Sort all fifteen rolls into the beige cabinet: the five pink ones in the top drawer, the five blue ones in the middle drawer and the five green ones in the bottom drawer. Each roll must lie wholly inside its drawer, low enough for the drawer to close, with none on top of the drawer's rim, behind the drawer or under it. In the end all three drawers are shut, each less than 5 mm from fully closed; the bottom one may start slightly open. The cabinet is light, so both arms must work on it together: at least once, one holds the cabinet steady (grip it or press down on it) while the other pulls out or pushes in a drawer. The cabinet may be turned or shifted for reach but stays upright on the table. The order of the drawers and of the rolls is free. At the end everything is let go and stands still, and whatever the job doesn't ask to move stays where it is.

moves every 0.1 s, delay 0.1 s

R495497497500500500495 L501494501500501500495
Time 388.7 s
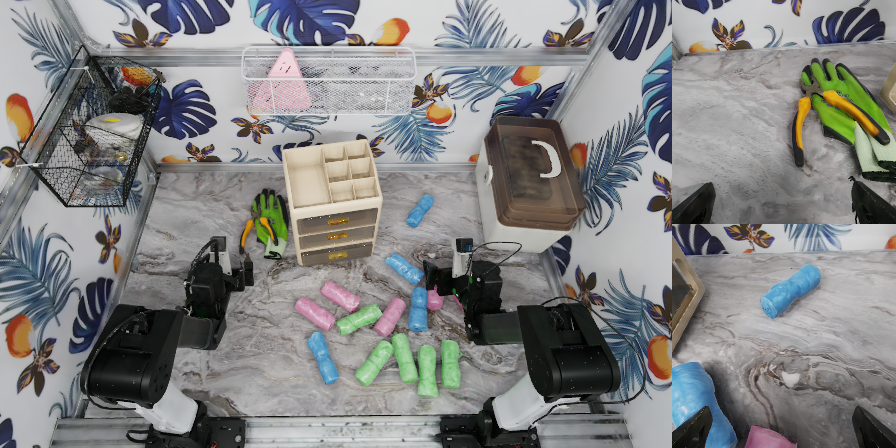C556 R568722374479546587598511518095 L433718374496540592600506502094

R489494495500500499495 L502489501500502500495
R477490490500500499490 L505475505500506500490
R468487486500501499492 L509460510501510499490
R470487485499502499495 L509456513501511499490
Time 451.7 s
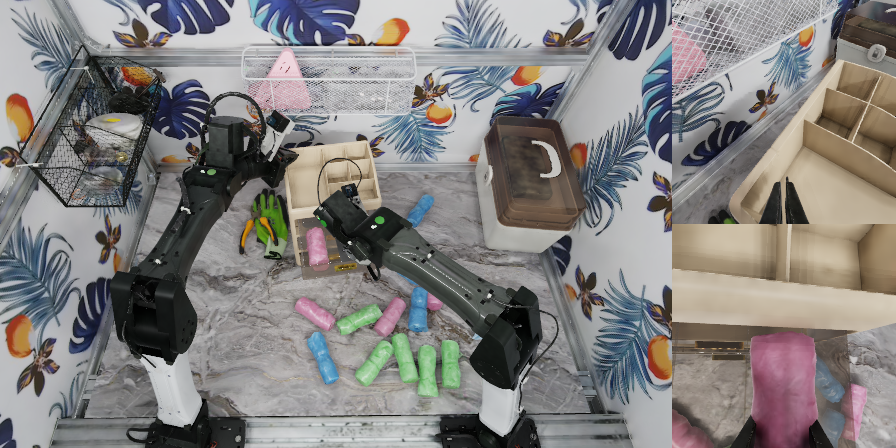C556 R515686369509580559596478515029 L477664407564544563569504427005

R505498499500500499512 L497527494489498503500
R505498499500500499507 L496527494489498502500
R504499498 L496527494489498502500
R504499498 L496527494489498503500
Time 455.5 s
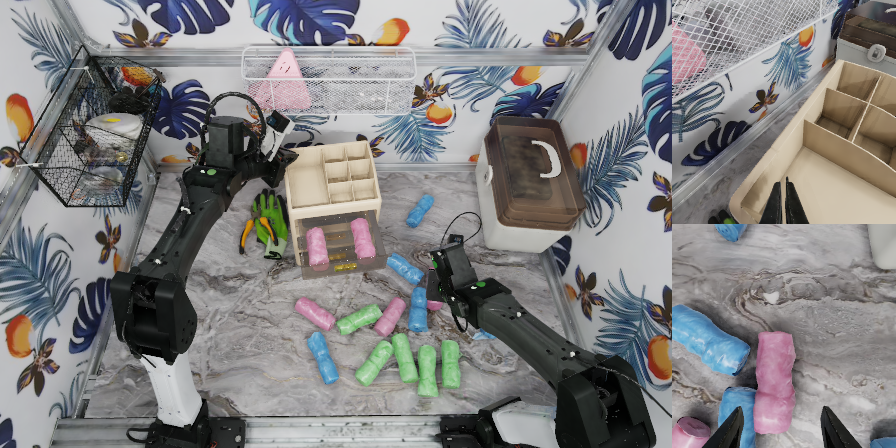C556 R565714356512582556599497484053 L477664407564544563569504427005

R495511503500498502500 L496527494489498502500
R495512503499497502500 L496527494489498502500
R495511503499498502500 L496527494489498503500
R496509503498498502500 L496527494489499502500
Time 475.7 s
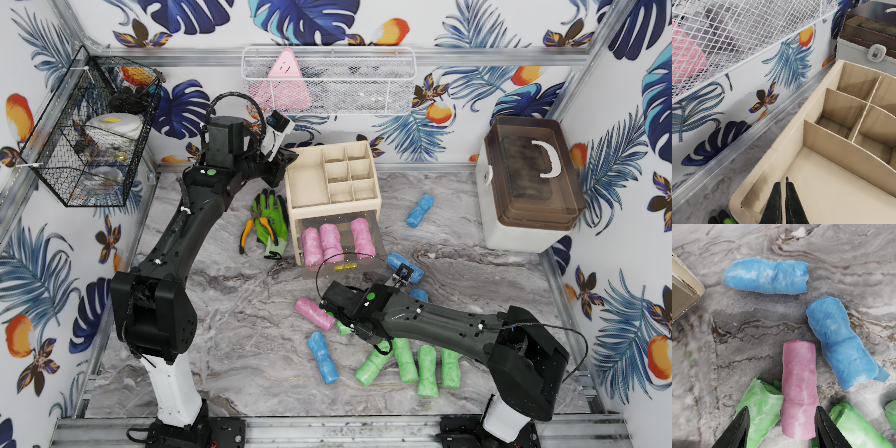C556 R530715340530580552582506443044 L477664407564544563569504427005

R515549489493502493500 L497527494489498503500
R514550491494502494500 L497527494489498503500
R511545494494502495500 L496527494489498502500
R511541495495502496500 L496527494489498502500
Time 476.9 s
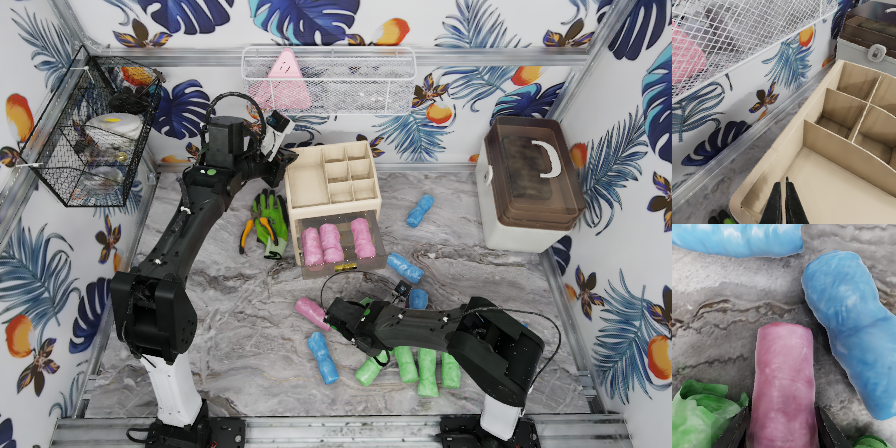C556 R532733340531580552581507442043 L477664407564544563569504427005

R514517489492500493490 L496527494489498502500
R515517489492500493490 L496527494489498502500
R515517489492500492490 L496527494489499502500
R515517489492500492490 L496527494489498502500
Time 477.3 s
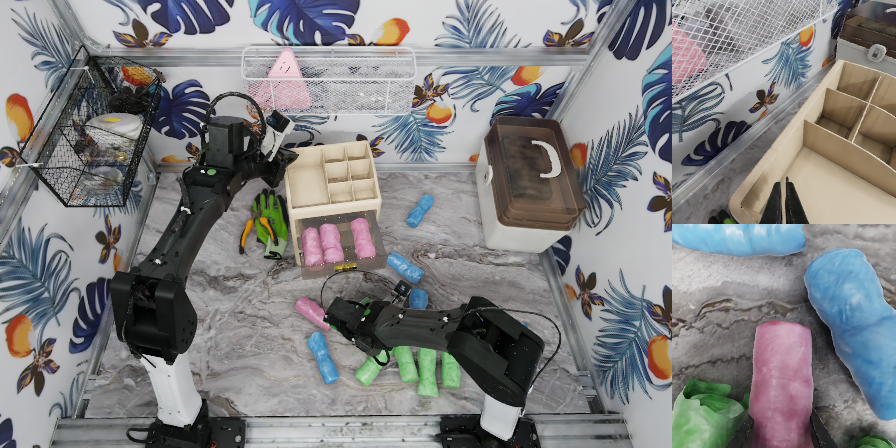C556 R532733340530580552581507442031 L477664407564544563569504427005

R515517488492500492490 L497527494489499502500
R515517489492500492490 L497527494489499503500
R515517489492500492490 L497527494489499502500
R515517489492500492490 L497527494489499502500
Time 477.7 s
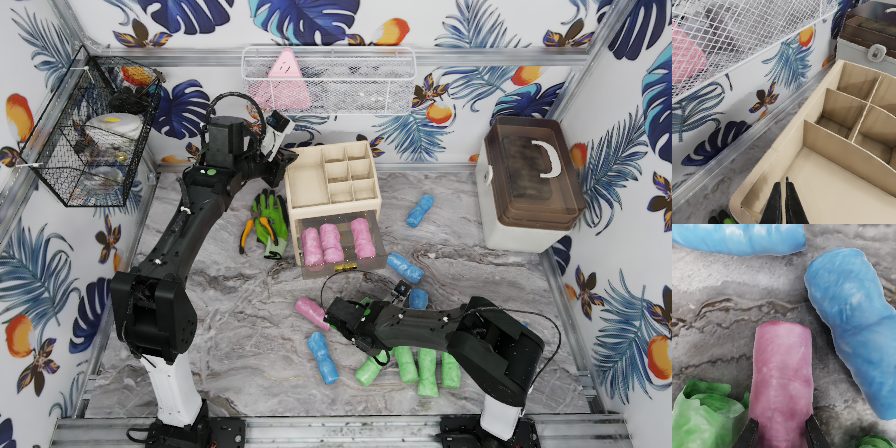C556 R531733340530580552581507442026 L477664407564544563569504427005

R515517489492500492495 L497527494489499502500
R515517489492500492495 L497527494489498503500
R515509489493500493495 L497527494489498503500
R514501489493500493505 L497527494490498503500
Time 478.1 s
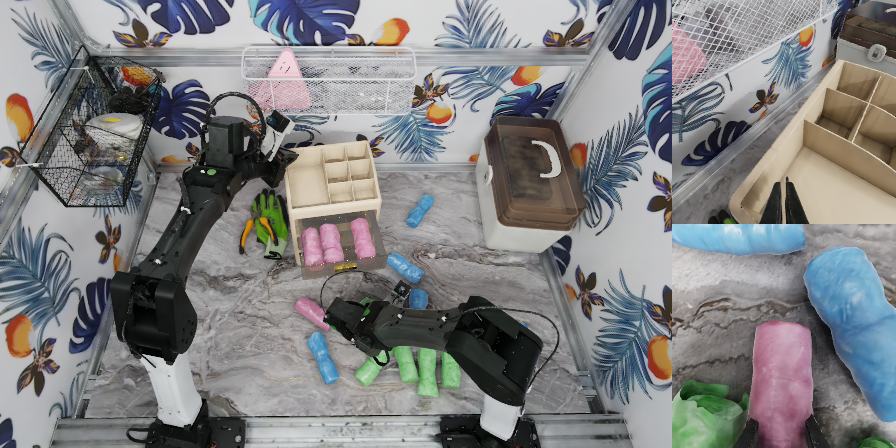C556 R532734340531580552581507442026 L477664407564544563569504427005

R514482489493497493500 L496527494489498502500
R514462490493495493500 L496527494489498502500
R513440494495491495500 L496527494489498502500
R509423501499488497500 L496527494489499502500
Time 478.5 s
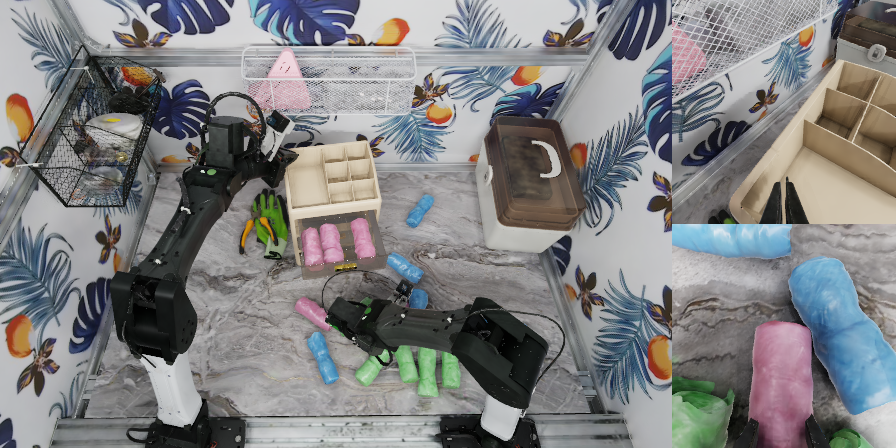C556 R534727338533581549583500444026 L477664407564544563569504427005

R510417503500486497500 L496527494489499502500
R514420503500484494500 L497527494489499502500
R515423504499482492500 L497527494489498503500
R515424505499481492500 L497527494489498503500
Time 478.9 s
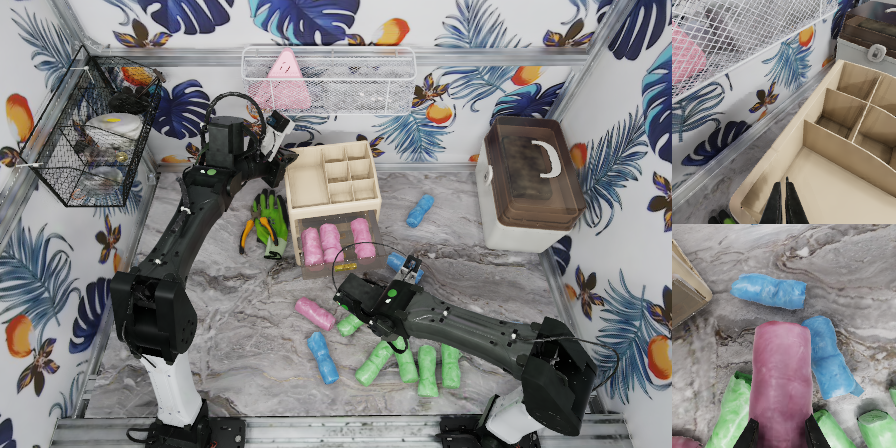C556 R535702341524580555590503456026 L477664407564544563569504427005

R508424510500480493500 L497527494489498503500
R502425512500478494500 L496527494489498502500
R486434519499476495500 L496527494489498502500
R474443524497474495500 L496527494489498502500
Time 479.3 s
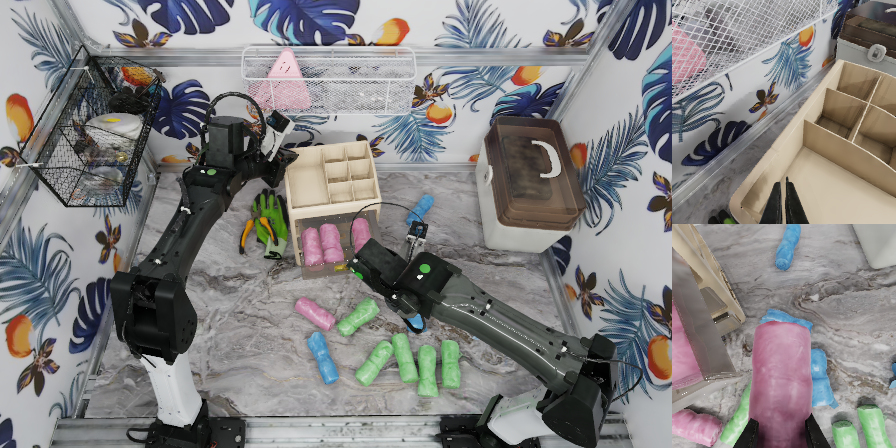C556 R535680346517578560595502470026 L477664407564544563569504427005

R464465525496476495500 L496527494489499502500
R460486522495478494500 L496527494489499502500
R461497518494480495500 L497527494489499502500
R470497512496485497500 L497527494489498503500
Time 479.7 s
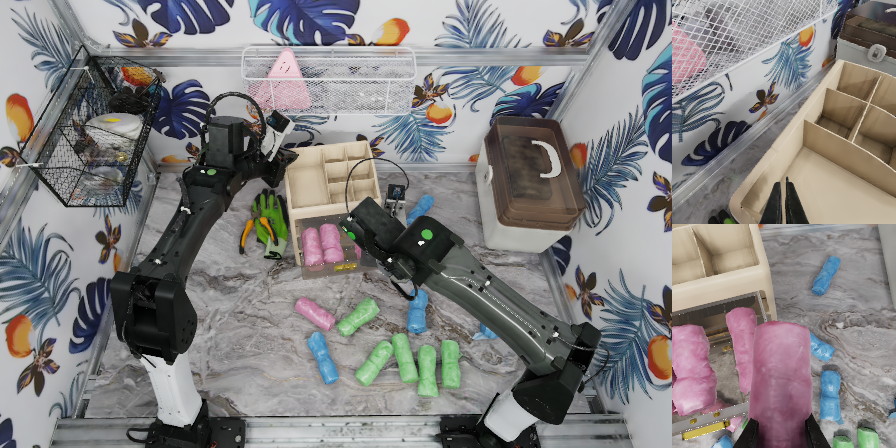C556 R524669355507579560600499491026 L477664407564544563569504427005

R469495513498486500500 L497527494489498503500
R470496513498487500500 L497527494489498503500
R468497515499488501500 L496527494489498502500
R470499513499489501500 L496527494489498502500
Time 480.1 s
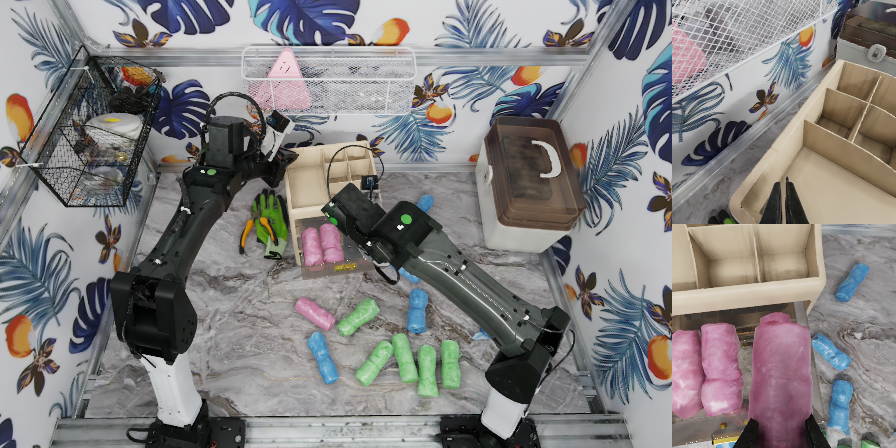C556 R513669360500582558600497505026 L477664407564544563569504427005

R477503510499491501500 L496527494489498502500
R481502509500492502500 L497527494489499502500
R484501508501493502500 L497527494489499502500
R485499509502495503500 L497527494489499502500
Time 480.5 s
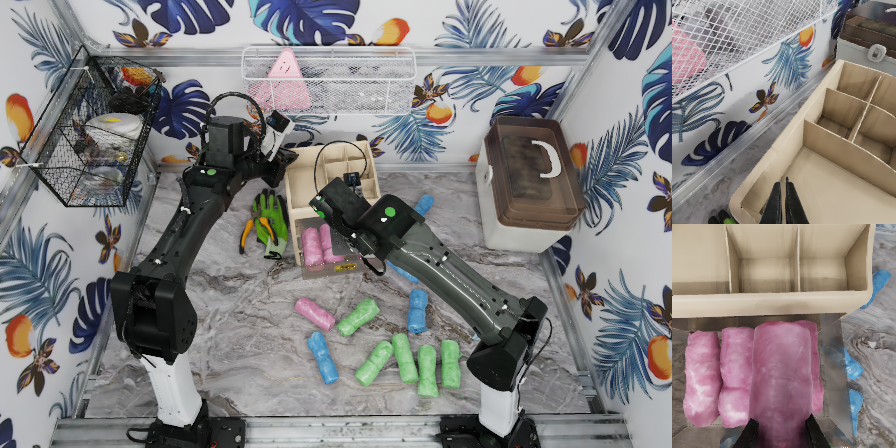C556 R509672362497583555599495512026 L477664407564544563569504427005

R488500509502496503500 L497527494489498503500
R490501509502498504500 L497527494489498503500
R491502508502498504500 L497527494489498502500
R492505507502499503500 L496527494489498502500
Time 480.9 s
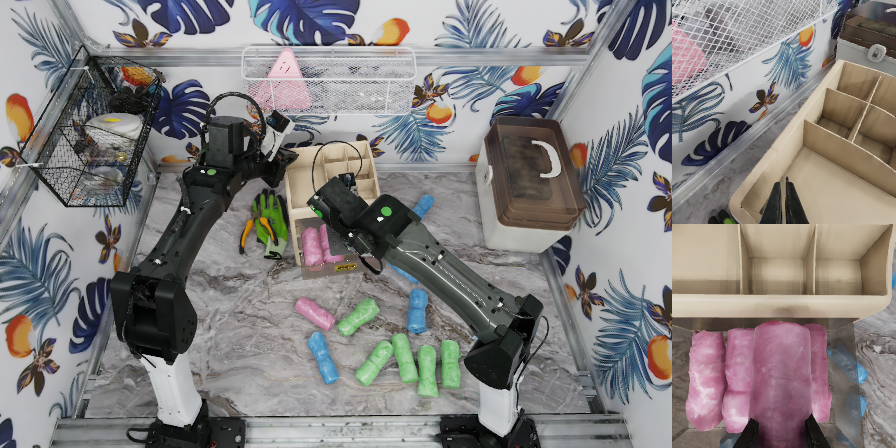C556 R507673363496583555599495514026 L477664407564544563569504427005

R493505506502499503500 L496527494489498502500
R493501505502499503500 L496527494489499502500
R494497505503499504500 L496527494489499502500
R494495505503499504500 L497527494489499502500
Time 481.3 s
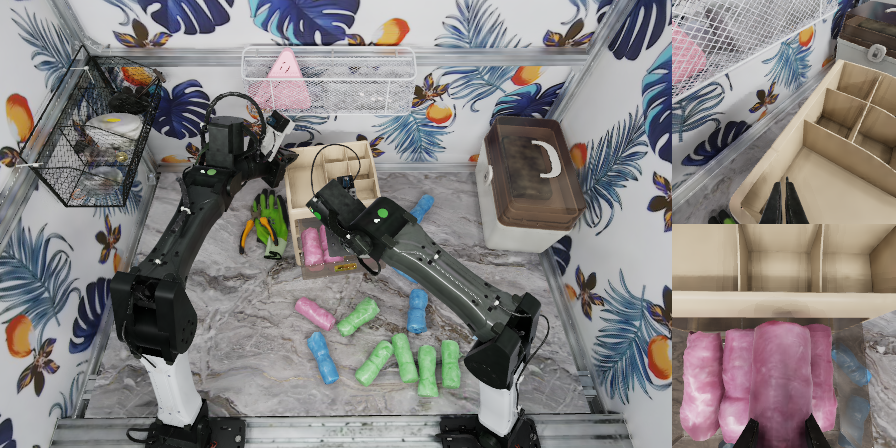C556 R507675364496584555599495514026 L477664407564544563569504427005

R495495504502499503500 L497527494489498503500
R496494503502499503500 L497527494490498503500
R496493504502499503500 L497527494489498503500
R496493503502499503500 L496527494489498502500
R496493503502499503500 L496527494489498502500
R496493503502499503500 L496527494489498502500
R496493503502499503500 L496527494489499502500
R496493503502499503500 L496527494489499502500
R496493503502499503500 L497527494489499502500
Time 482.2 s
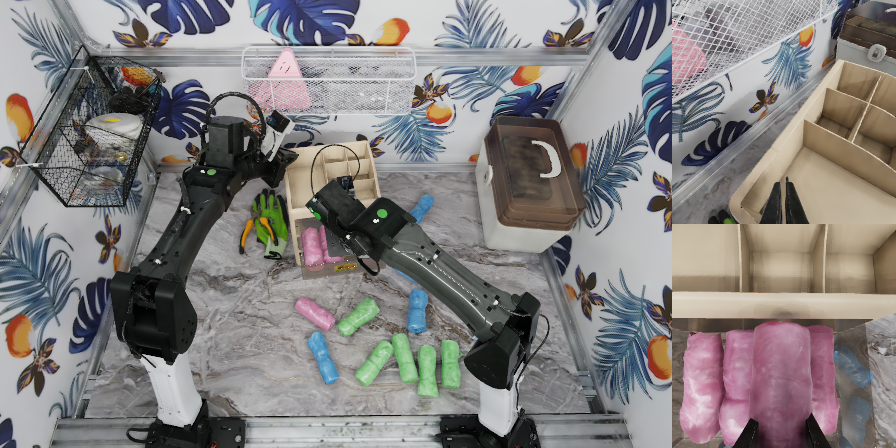C556 R507676364496584555599495515027 L477664407564544563569504427005

R496493503502499503500 L497527494489498503500
R497494503502500503500 L497527494489498503500
R497494502502500503500 L497527494489498503500
R498494502502500502500 L496527494489498502500
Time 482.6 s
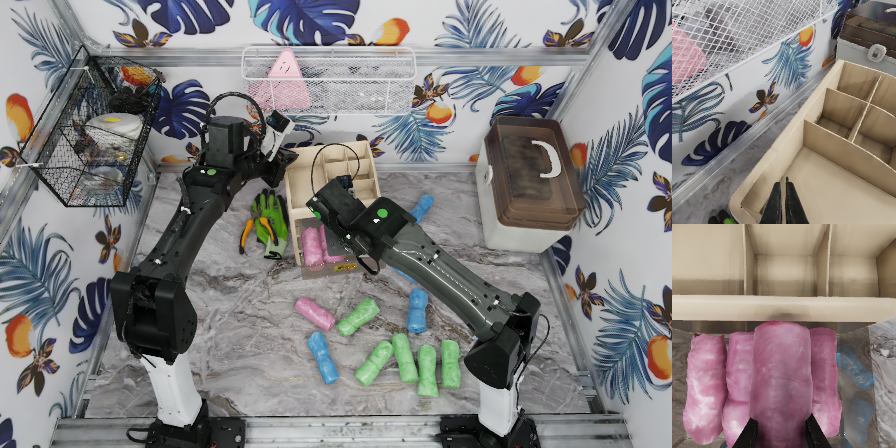C556 R506676364495583555599496515027 L477664407564544563569504427005

R499495501 L496527494489498502500
R499495501 L496527494489498502500
R499495501 L497527494489499502500
R499495501 L497527494489499502500
R499495501 L497527494489499502500
R499495501 L497527494489499503500
R499495501 L497527494489498503500
R499495501501500502505 L497527494489498503500
R499495501 L497527494489499502500
R499499501 L496527494489498502500
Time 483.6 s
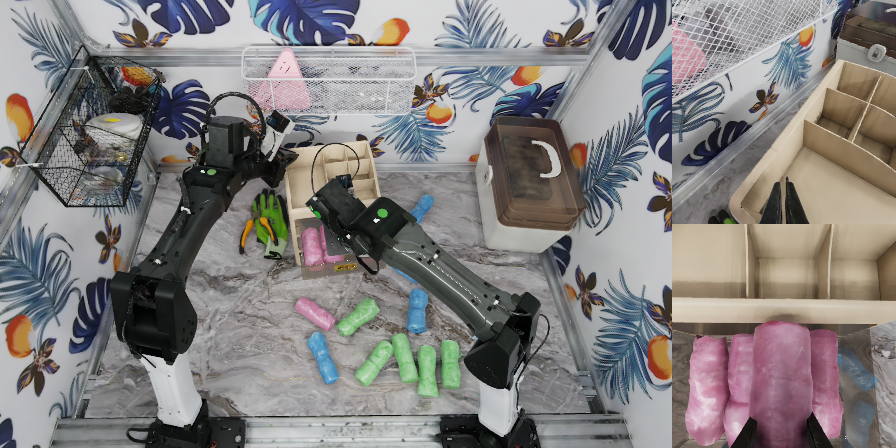C556 R506675364494583555599497515028 L477664407564544563569504427005

R499503501 L497527494489499502500
R499511501 L497527494489499502500
R500518500 L497527494489499502500
R500517500 L497527494489499503500
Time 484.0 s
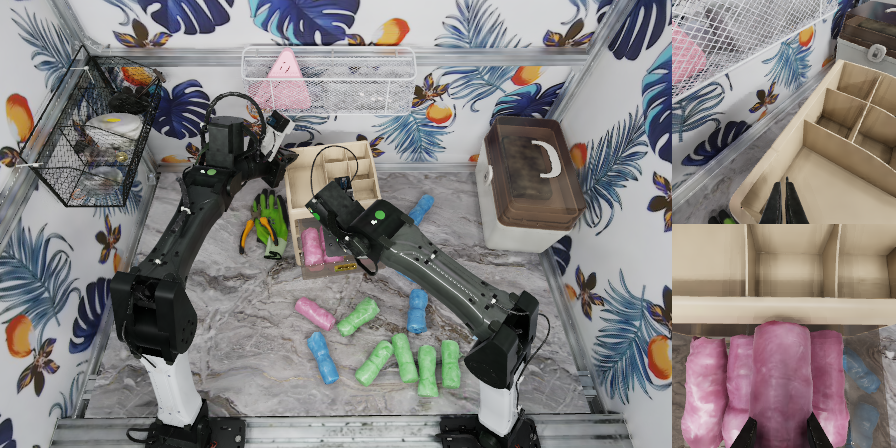C556 R506681365495584554599496515029 L477664407564544563569504427005

R500511502503500503500 L497527494489498503500
R499505503504500504500 L497527494489498503500
R499501504504500504500 L497527494489499502500
R499496503503500503500 L496527494489498502500
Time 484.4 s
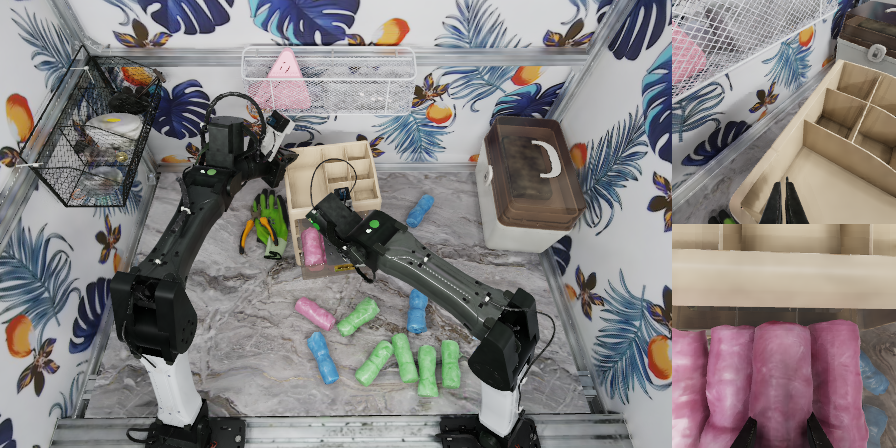C556 R506687365495584554599496515029 L477664407564544563569504427005

R500495501502500502500 L496527494489498502500
R501494500502500502514 L497527494489499502500
R501495499502500502512 L497527494489499502500
R501495499501500502507 L497527494489499502500
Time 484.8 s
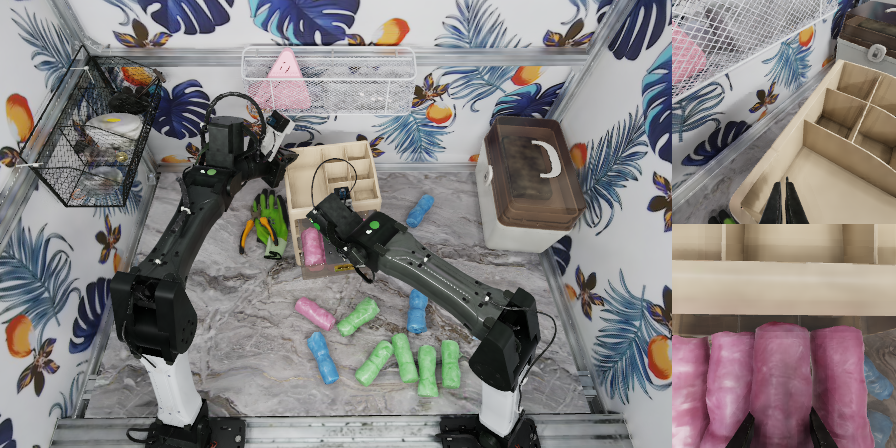C556 R505686366494583556599497515041 L477664407564544563569504427005

R502496498 L497527494489499503500
R503497497 L497527494490498503500
R503497497 L497527494489498503500
R503490496 L497527494489499502500
R503484495 L496527494489498502500
R503471494 L496527494489498502500
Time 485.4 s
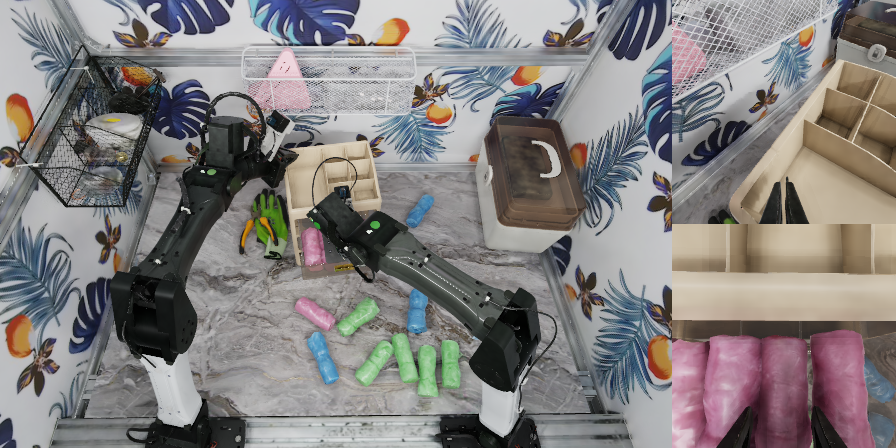C556 R505685366493583556599498515040 L477664407564544563569504427005

R503463493 L497527494489499502500
R499467481500495498511 L497527494489499502500
R496480469498491494511 L497527494489499502500
R493497456496488491507 L497527494489498503500
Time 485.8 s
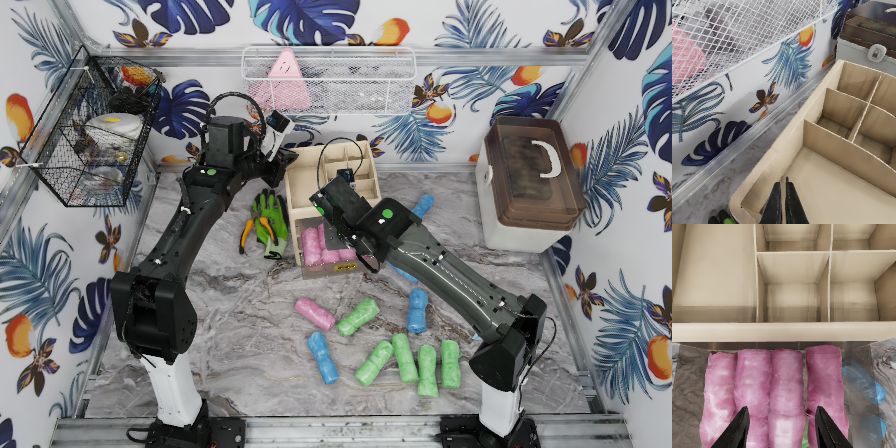C556 R504673365489580559599500517051 L477664407564544563569504427005

R489497450498485491500 L497527494489498503500
R490493450500485493500 L497527494489499502500
R497495464501489494500 L496527494489498502500
R497505468501490494500 L497527494489499502500
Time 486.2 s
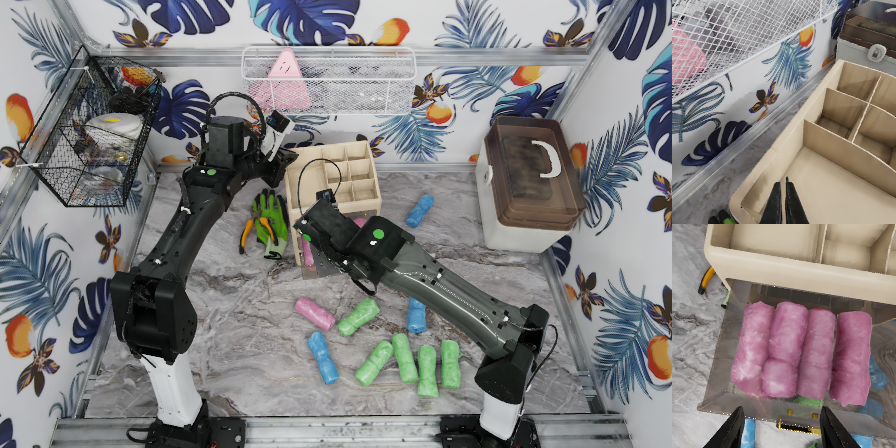C556 R497671350484582555594496534051 L477664407564544563569504427005

R494515469501489493500 L497527494489499502500
R490521465502487492500 L497527494489499502500
R488514472502489495500 L497527494489498503500
R488516478503488496500 L497527494489498503500
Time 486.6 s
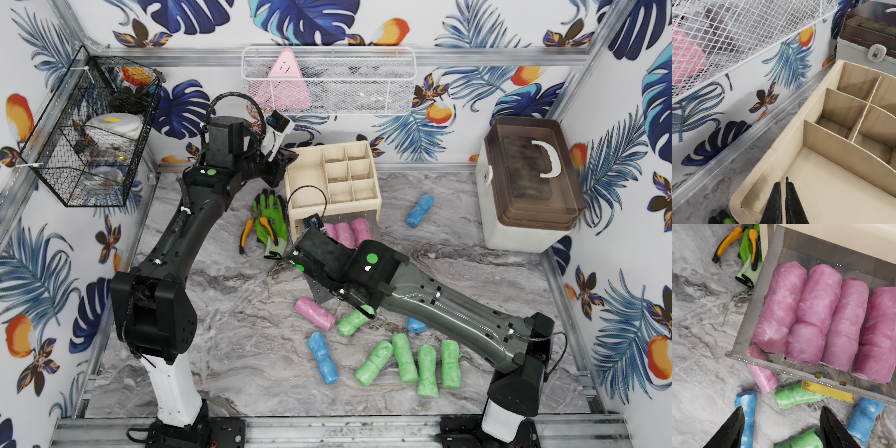C556 R494678340483584552588490546051 L477664407564544563569504427005

R489521483504488497500 L497527494489498502500
R488530480503486496500 L496527494489498502500
R488522483503488497500 L496527494489498502500
R486523489503487498500 L496527494489499502500
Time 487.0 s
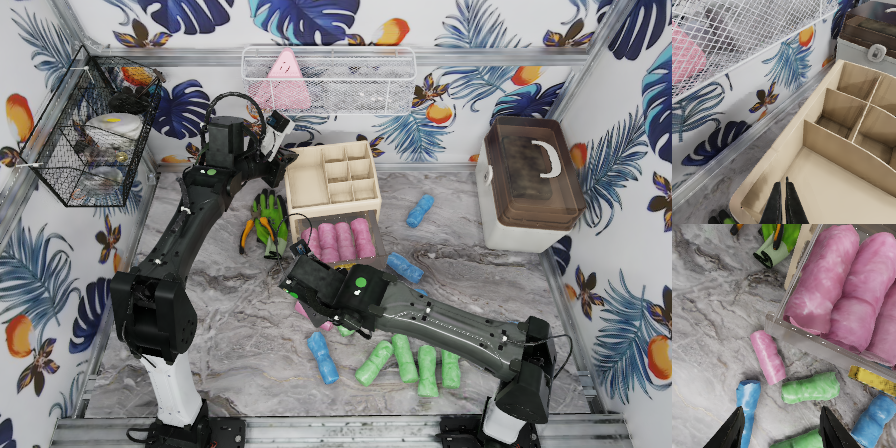C556 R492686335481584550582485555051 L477664407564544563569504427005

R487527495503487498500 L497527494489499502500
R488538495502485497500 L497527494489499502500
R489530495501487498500 L497527494489498503500
R489530500501486498500 L497527494489498503500
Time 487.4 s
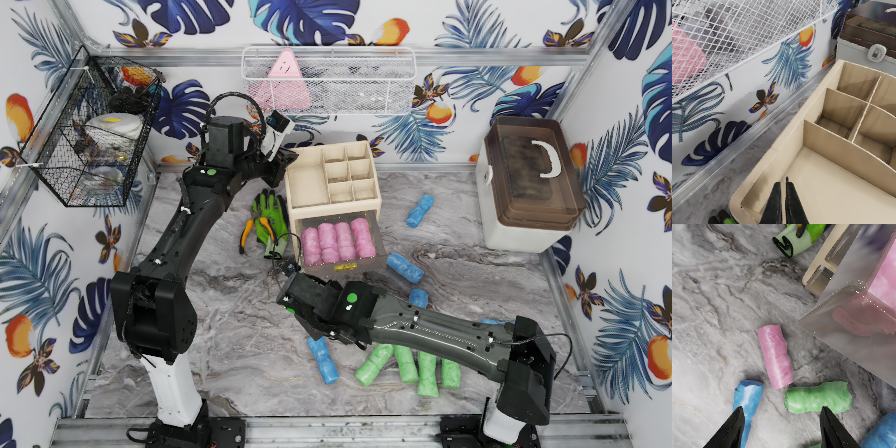C556 R490696333479584549574481564051 L477664407564544563569504427005

R489532505501485498500 L497527494489499502500
R491539507500485496500 L496527494489498502500
R494537507499487495500 L496527494489498502500
R495533507499489496500 L497527494489499502500
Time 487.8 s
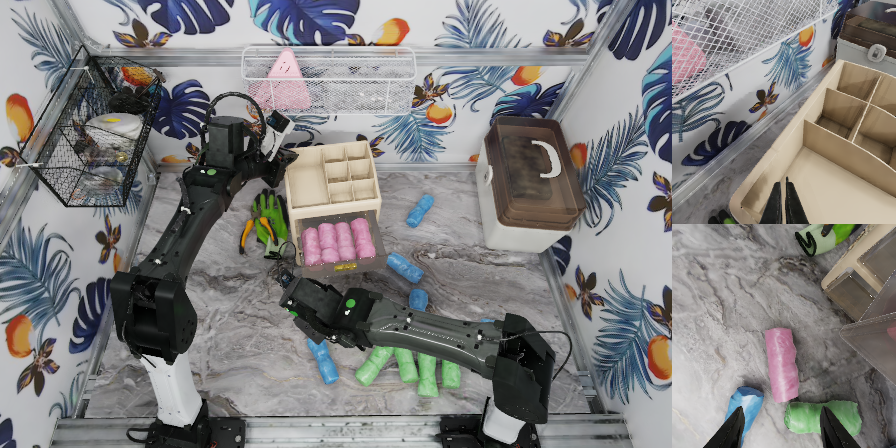C556 R487705335474584547564478574051 L477664407564544563569504427005

R496529505499491497500 L497527494489499502500
R498527504499493497500 L497527494489499502500
R499525503499494497500 L497527494489498503500
R500523501498495497500 L497527494489498503500
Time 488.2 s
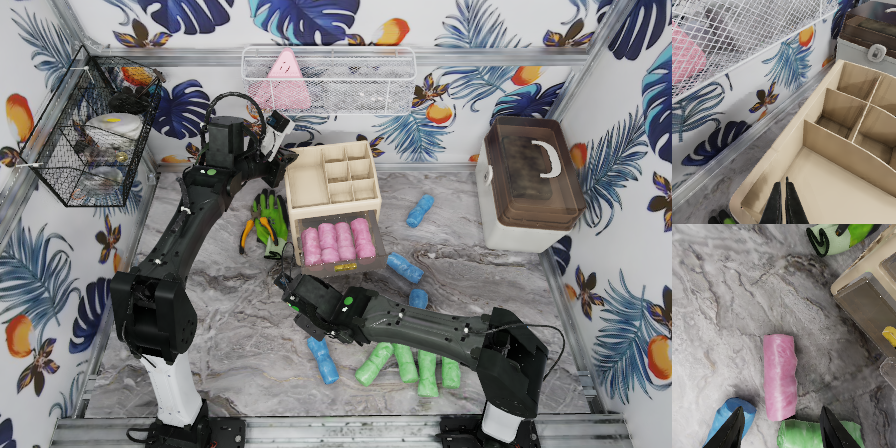C556 R486710338472584546559477578051 L477664407564544563569504427005

R501522500498497497500 L497527494489499503500
R501522499498498498500 L496527494489498502500
R502523498498498498500 L496527494489498502500
R503524498497499497500 L497527494489499502500
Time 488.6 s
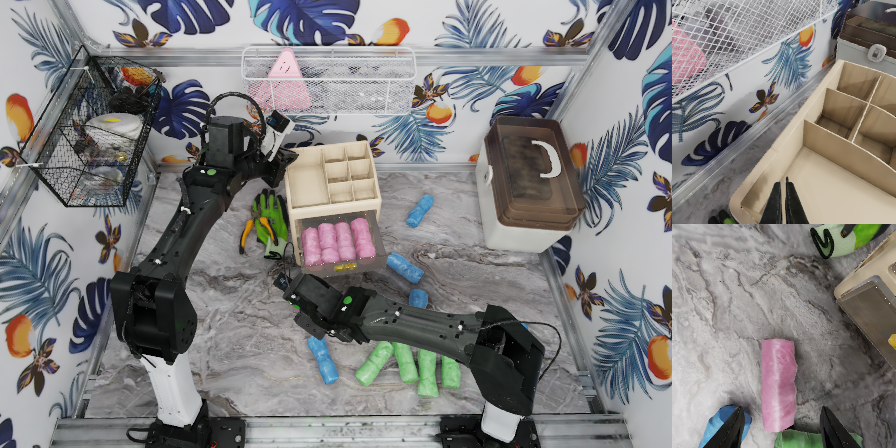C556 R486712339471584546557476579051 L477664407564544563569504427005

R503522498497499497500 L497527494489499502500
R502519497497499498500 L497527494489499502500
R503516496497499498500 L497527494489499503500
R503515496498499498500 L497527494489498503500
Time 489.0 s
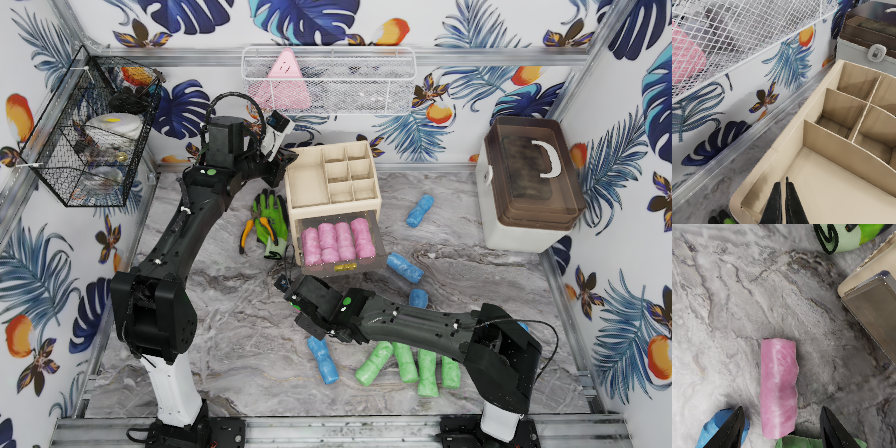C556 R486714339471584546557477579051 L477664407564544563569504427005

R503514496498499497500 L497527494489498503500
R504514496497500497500 L497527494489499502500
R504514496497500497500 L496527494489498502500
R504514496497500497500 L496527494489499502500
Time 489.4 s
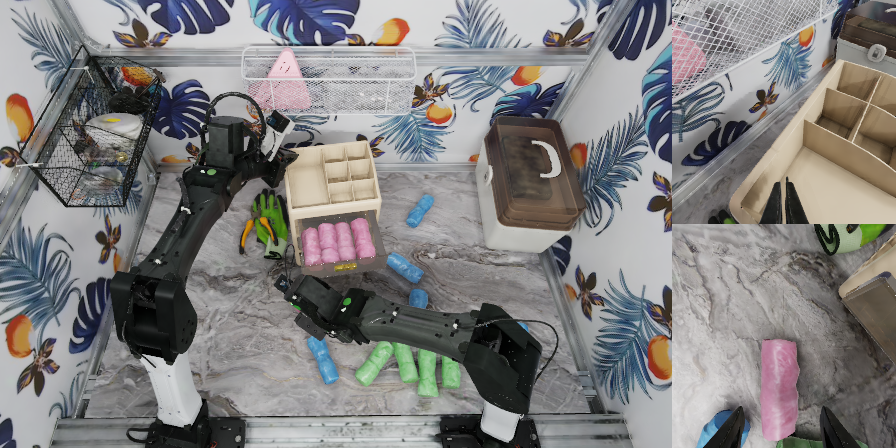C556 R486714339471584546556476579051 L477664407564544563569504427005

R504514496497500497500 L497527494489499502500
R504514496497500497500 L497527494489499502500
R504514496497500497500 L497527494489498503500
R504512496498500498500 L497527494489498503500
R504509496 L497527494489498503500
R502505498 L496527494489498502500
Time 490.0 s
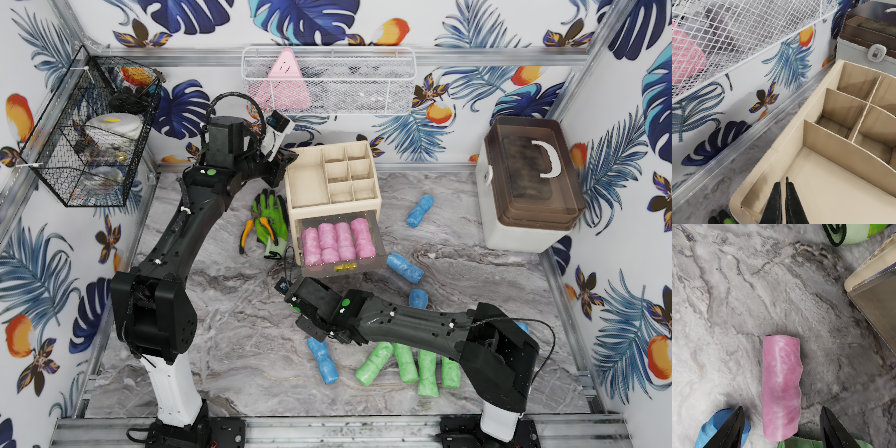C556 R487717339473585544556476580051 L477664407564544563569504427005

L496527494489498502500
L496527494489498502500
L496527494489499502500
R499506501 L496527494489499502500
R499512502 L497527494489499502500
R499523505 L497527494489498503500
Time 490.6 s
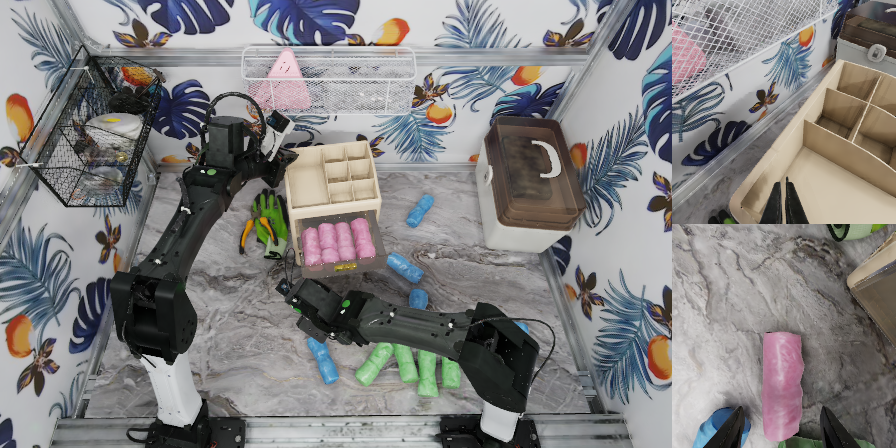C556 R487719339473585544556477580051 L477664407564544563569504427005

R499531508499501500500 L497527494489498503500
R499531509 L497527494489498503500
R498527509 L496527494490498502500
R497519507 L496527494489498502500
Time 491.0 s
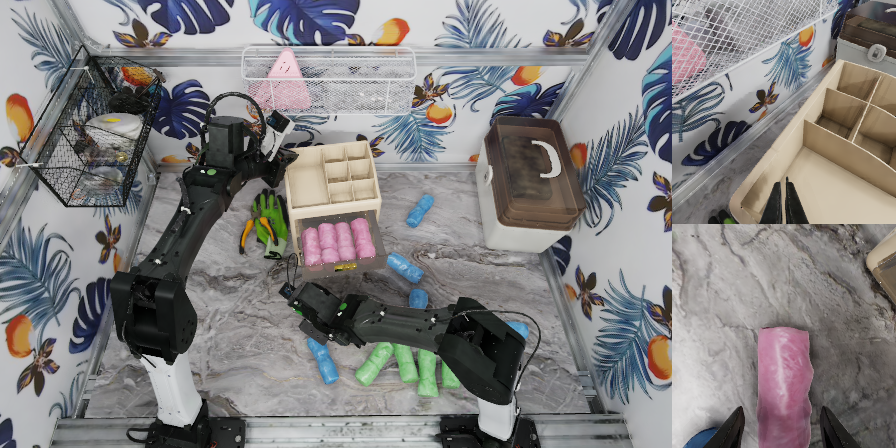C556 R488730341475587543557477579051 L477664407564544563569504427005

R495514507 L496527494489498502500
R496511505 L496527494489498502500
R497510504 L496527494489499502500
R499508501 L496527494489499502500
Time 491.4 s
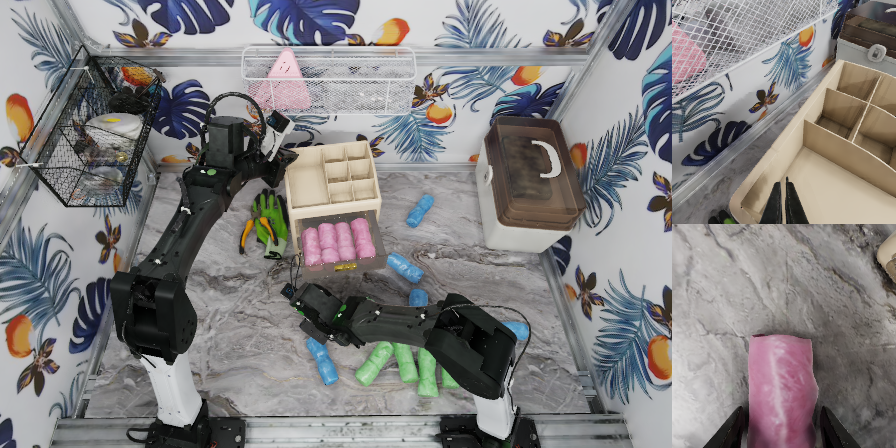C556 R487733343473585544558477578051 L477664407564544563569504427005

R500507499 L497527494489499502500
R501505497500499499495 L497528494489498503500
R501505497499499498495 L497527494489498503500
R501505497499499498490 L497527494489498503500
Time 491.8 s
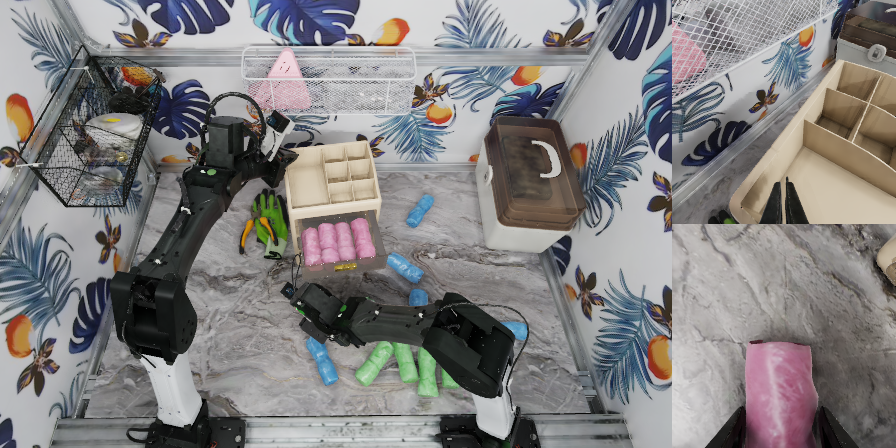C556 R487733343472585545558478579047 L477664407564544563569504427005

R501505497499499498490 L496527494489498502500
R502504497500499498490 L496527494489498502500
R502504498500499498490 L496527494489498502500
R502503498500499498490 L496527494489499502500
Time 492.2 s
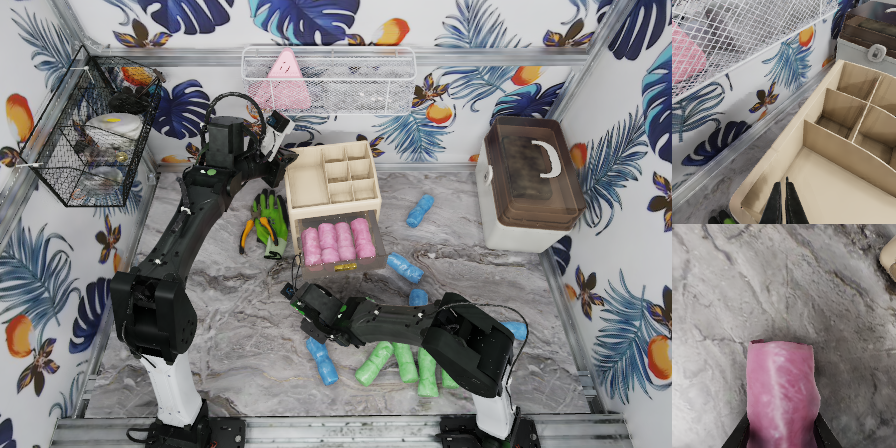C556 R487734343472585544558478579032 L477664407564544563569504427005

R501503498500499498490 L497527494489499502500
R501503498500499498490 L497527494489499502500
R501503498500499498490 L497527494489498503500
R501503498500499498490 L497527494489498503500
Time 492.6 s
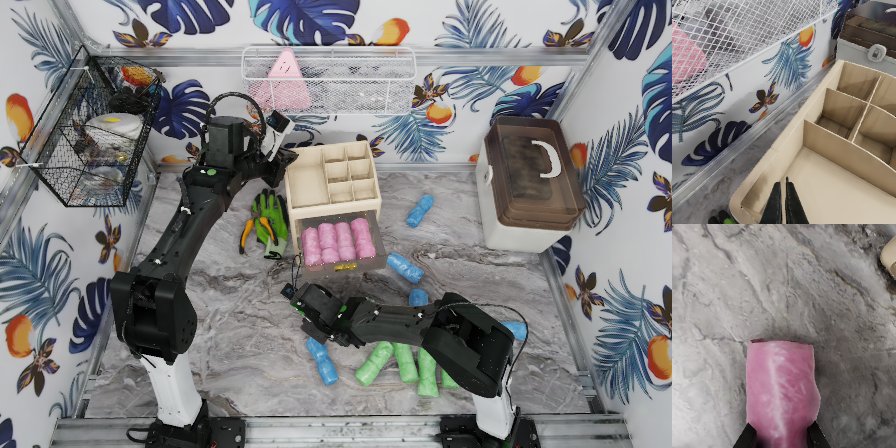C556 R487734343472585544558478579026 L477664407564544563569504427005

R501503498500499498495 L497527494489499503500
R502503498500500498495 L496527494489498502500
R502496499500500498495 L496527494489498502500
R502490500500500499505 L497527494489499502500
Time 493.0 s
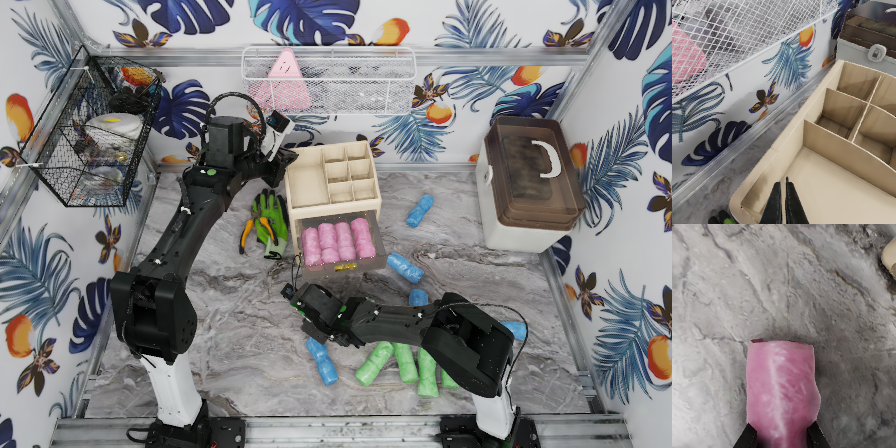C556 R487734343472585544557478579026 L477664407564544563569504427005

R499480497 L497527494489499502500
R495471493500501499500 L497527494489499502500
R484454486500503501500 L497527494489499503500
R473439480501505504500 L497527494489498503500
R467423478502508508500 L497527494489498503500
